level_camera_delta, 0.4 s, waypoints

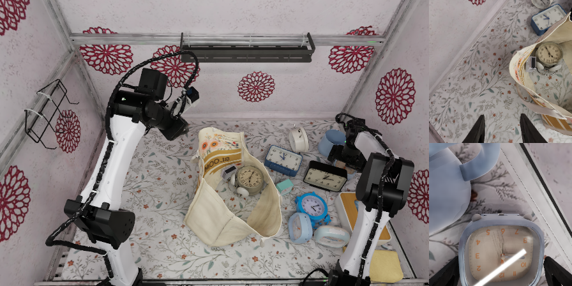R 540 848 587, 27 95 16, 81 -13 -58, 93. L -100 557 529, 35 80 49, 64 18 -75, 41. Camera 891, 0 77 64, 100 0 0

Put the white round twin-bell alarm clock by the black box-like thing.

R401387425508483500501 L500500500500500500501
